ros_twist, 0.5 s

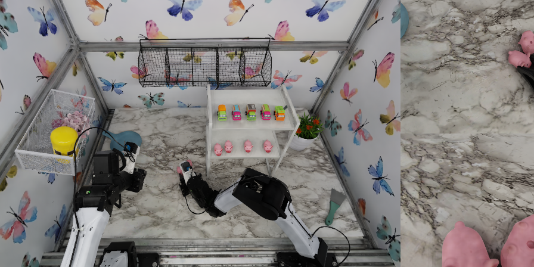R 345 132 16, 80 49 -35, 52 -85 0, 23. L 252 278 201, 68 -19 -71, -26 -97 1, 45. Camera -126 68 872, 63 -1 -77, -1 -100 1

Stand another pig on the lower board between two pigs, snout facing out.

right_twist: {linear: {x: -0.038, y: -0.063, z: 0.081}, angular: {x: -0.12, y: 0.11, z: -0.24}}
right_gripper: {position: 0.018}
left_twist: {linear: {x: 0.020, y: -0.014, z: -0.003}, angular: {x: -0.04, y: 0.23, z: 0.10}}
left_gripper: {position: 0.049}
